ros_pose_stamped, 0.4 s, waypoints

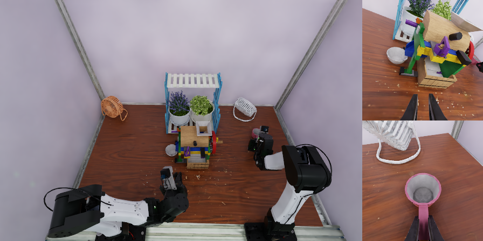R 435 -361 40, 83 -24 -50, -28 -96 1, 12. L 202 72 119, 94 -22 -27, -10 -92 37, 16. Camera -115 58 882, 64 0 -77, 0 -100 0
right_pose: {position: {x: 0.4347, y: -0.3614, z: 0.0397}, orientation: {x: 0.858, y: -0.119, z: 0.495, w: 0.072}}
right_gripper: {position: 0.0117}
left_pose: {position: {x: 0.2022, y: 0.0717, z: 0.1192}, orientation: {x: 0.795, y: 0.068, z: 0.573, w: 0.186}}
left_gripper: {position: 0.0155}

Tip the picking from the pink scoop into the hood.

right_pose: {position: {x: 0.4337, y: -0.3579, z: 0.0309}, orientation: {x: 0.857, y: -0.118, z: 0.497, w: 0.067}}
right_gripper: {position: 0.0000}
left_gripper: {position: 0.0147}
